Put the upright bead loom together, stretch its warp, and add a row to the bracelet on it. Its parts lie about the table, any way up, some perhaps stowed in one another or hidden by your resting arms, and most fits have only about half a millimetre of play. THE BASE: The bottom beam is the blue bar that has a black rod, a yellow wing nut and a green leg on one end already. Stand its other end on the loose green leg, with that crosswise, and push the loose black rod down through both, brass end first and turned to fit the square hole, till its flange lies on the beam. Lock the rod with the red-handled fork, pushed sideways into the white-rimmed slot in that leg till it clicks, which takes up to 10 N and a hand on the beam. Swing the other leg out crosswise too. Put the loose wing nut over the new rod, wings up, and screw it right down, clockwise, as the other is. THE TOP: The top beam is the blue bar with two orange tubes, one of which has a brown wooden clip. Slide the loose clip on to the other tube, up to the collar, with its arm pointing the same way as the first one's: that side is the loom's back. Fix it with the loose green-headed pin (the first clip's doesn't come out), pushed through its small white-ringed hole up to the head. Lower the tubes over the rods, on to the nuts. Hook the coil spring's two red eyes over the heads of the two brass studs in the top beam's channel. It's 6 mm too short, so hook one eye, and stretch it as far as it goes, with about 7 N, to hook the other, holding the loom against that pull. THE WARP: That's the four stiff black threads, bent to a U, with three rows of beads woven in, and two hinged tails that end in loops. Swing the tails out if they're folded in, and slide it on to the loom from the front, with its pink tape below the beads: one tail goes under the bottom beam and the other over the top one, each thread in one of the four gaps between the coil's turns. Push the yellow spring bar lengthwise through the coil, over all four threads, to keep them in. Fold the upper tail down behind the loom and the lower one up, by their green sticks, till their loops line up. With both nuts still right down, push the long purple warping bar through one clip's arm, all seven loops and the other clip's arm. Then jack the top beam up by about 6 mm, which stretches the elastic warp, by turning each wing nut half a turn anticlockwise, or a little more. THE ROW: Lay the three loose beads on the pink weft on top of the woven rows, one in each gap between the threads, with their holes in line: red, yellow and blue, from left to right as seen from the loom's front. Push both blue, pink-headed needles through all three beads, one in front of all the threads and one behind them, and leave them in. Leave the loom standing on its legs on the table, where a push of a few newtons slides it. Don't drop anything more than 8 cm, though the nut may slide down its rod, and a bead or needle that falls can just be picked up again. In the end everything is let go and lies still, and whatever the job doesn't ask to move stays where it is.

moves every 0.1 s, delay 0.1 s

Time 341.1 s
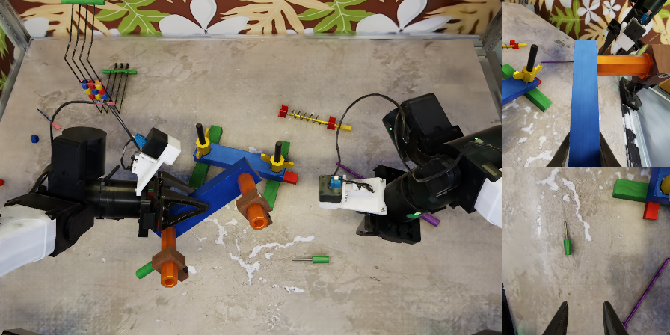C562 R547655301471596505511498599032 L486647308596526507520450416022

R482532487498493497500
R484526493499497499500
R487521496
R490518497
R491515497
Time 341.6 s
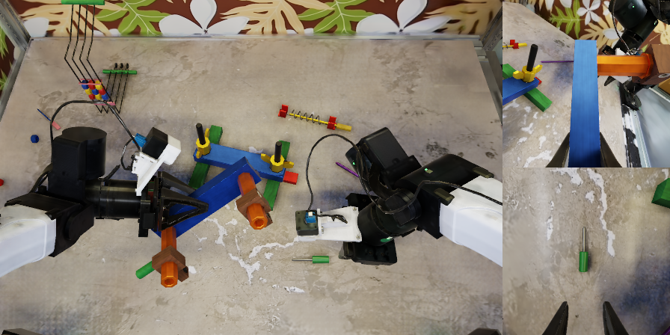C562 R541667297474597500501500600032 L486647308596526507520450416022

R492513496
R494512496
R495511495
R496511495
R496511494
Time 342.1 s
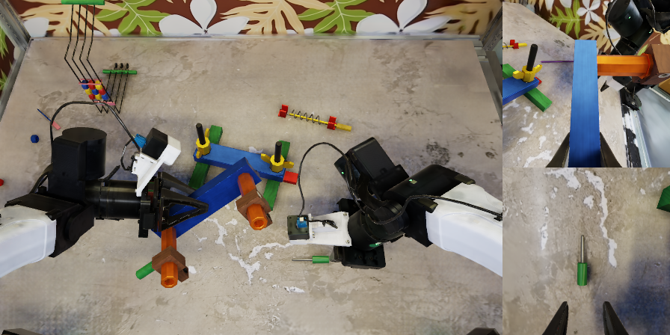C562 R538671297473596502502499600032 L486647308596526507520450416022

R497510494
R498507494
R499505494
R500504494497500498500
R501504494497500498500
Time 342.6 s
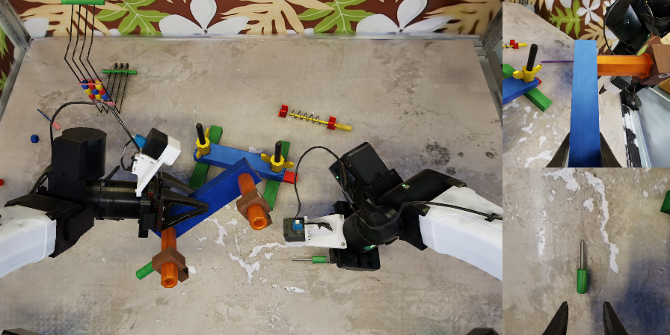C562 R537673297473596502502498600032 L486647308596526507520450416022

R501504493497500498500
R501503494497500498500
R501503494497500498500
R502502495
R502501496
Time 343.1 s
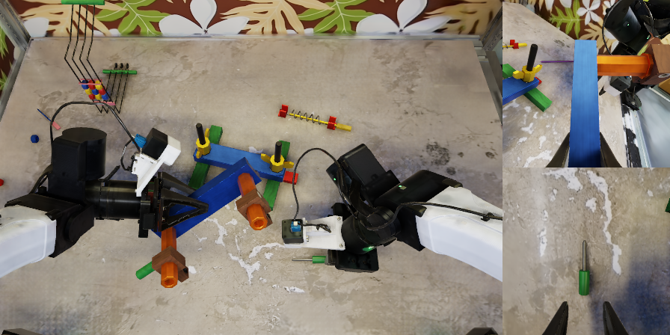C562 R537673296474596501502499600032 L486647308596526507520450416022

R501500498
hold
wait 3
R499502501
R498505501
R498506501
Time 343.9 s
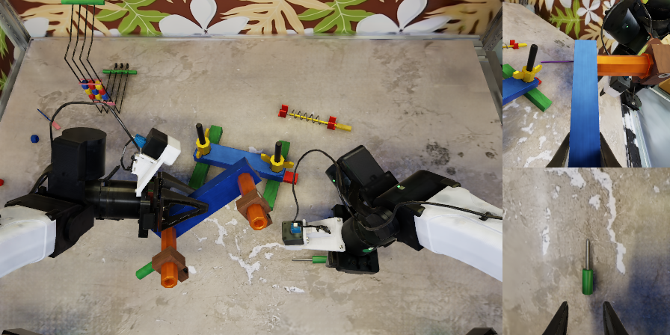C562 R537674295475597500502501600032 L486647308596526507520450416022

R498508501
R497508501
R497507502
R497508503
R497508503
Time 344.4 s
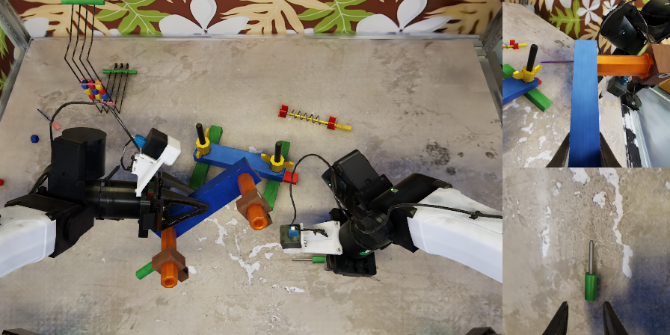C562 R537676294476597498502502600032 L486647308596526507520450416022

R497508503
R496508503
R496508503
R497507503
R497507502
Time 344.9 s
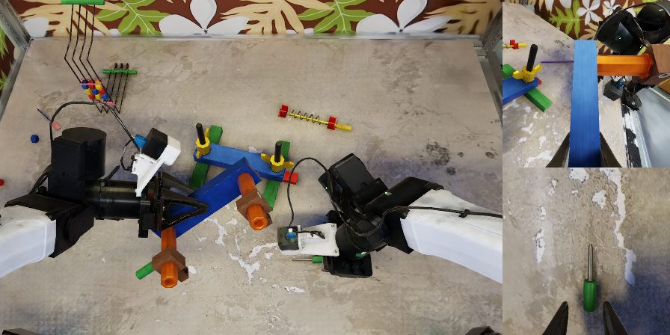C562 R536679294476597498502502600032 L486647308596526507520450416022

R496508503
R497507502
R497508503
R497508503
R497507503
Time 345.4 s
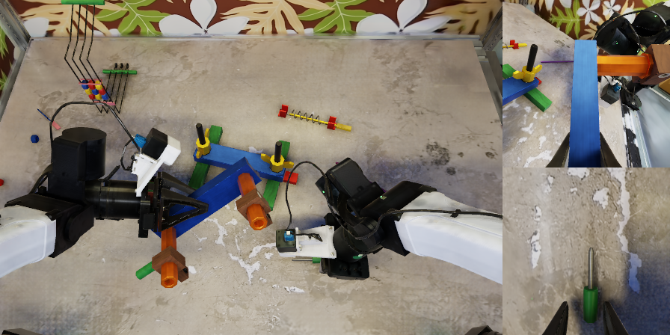C562 R535682295476597498502502600032 L486647308596526507520450416022

R497505502
R497502503
R498502503
R499502502
R499502502
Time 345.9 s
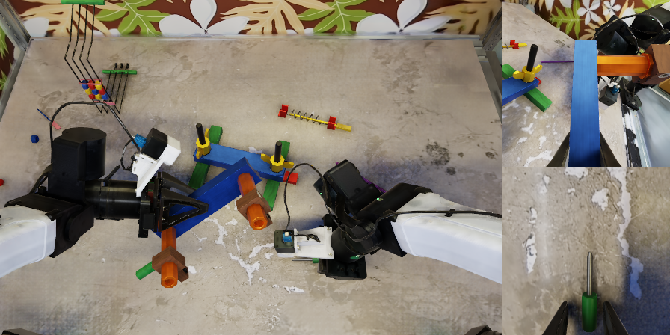C562 R535683295475597499502502600032 L486647308596526507520450416022

hold
hold
hold
hold
R501501499
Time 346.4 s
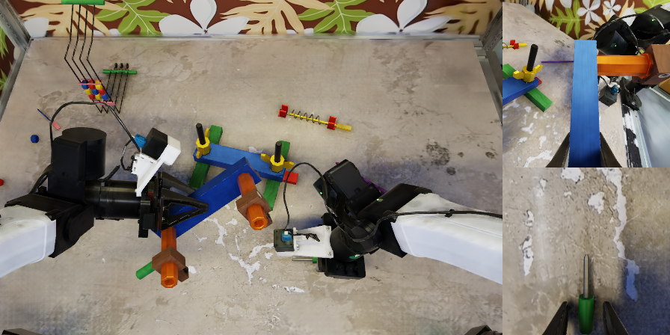C562 R534683295474597500502500600032 L486647308596526507520450416022

R500500499
R501500499500500500468
R501500499500500500468
R501500499500500500488
R501500500500500499489
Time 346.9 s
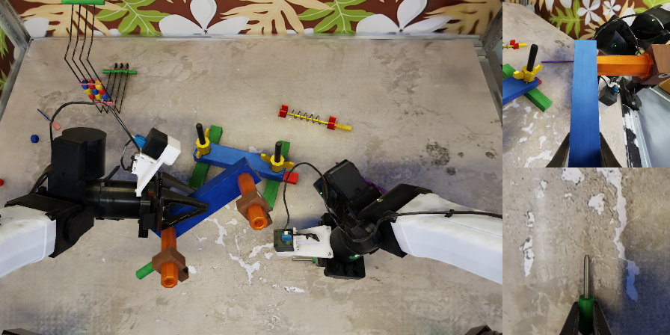C562 R534683295474597500502500600012 L485647308596526507520450416022

R501500500500500499489
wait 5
R502485501502499500490
R503470502504497501490
R503468503504497501490
R502458507508493504490 L501512500
R504454508511490504490 L501525499
R508451507515486505490 L501536500
R510449508518484505490 L501542501
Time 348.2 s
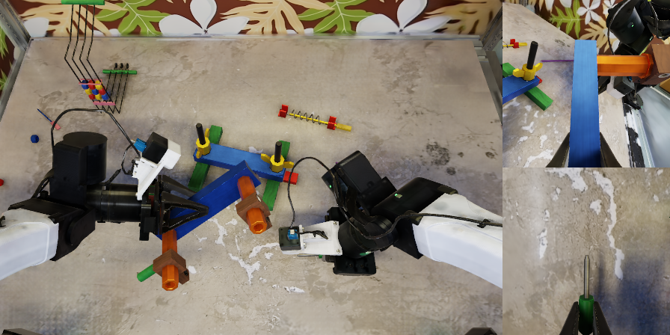C562 R536673296474596505496494600012 L485651307596526507520450416022

R513451506519483504490 L502527503
R514453505520482502490 L502511504503501499490
R514455503521481501490 L502499505504501499490
R514455503522481500490 L502499503503501499490
R510458504523481499490 L502500502
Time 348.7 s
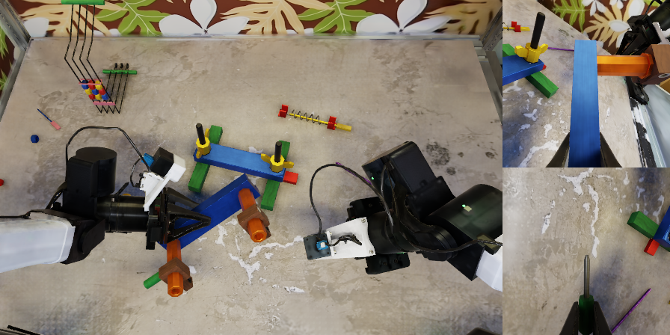C562 R542657297468592522479471593012 L485660307596527507521449417022

R506459506523482499490 L502500502
R496463512524482498490 L502501501
R489464517524483498490 L501501501
R479465523526483499490
R471462528528484500490
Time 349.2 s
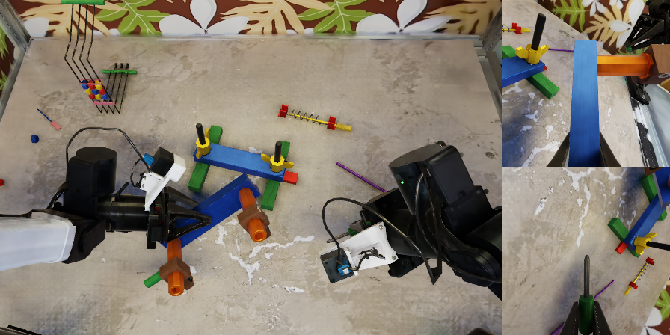C562 R543648299466587536459452578012 L485660308596527508521450416022

R465459531529485501490 L501498500
R462456532530487502490 L501499500
R472461527524491504490
R473462523522493505490
R474463520520494505490
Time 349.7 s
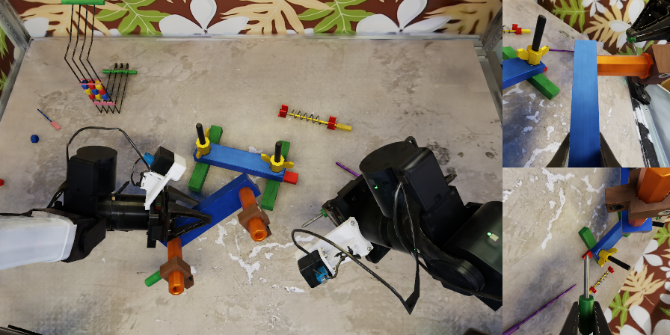C562 R533642305461578549445438556012 L485660308596527508521450416022

R470464517520493505490
R477466516517495506490
R480468514515497506490
R481470512513498506490
R480472509512497506490
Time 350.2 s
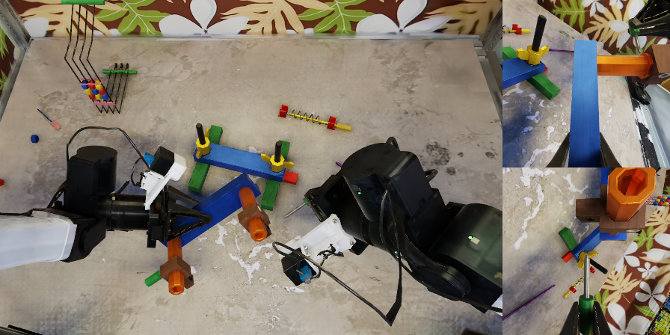C562 R526639308458572555441432544012 L485660308596527508521450416022

R482472509511498507490
R484472509511498507490
R484473508510498507490
R484474508510498506490
R485475507509498506490
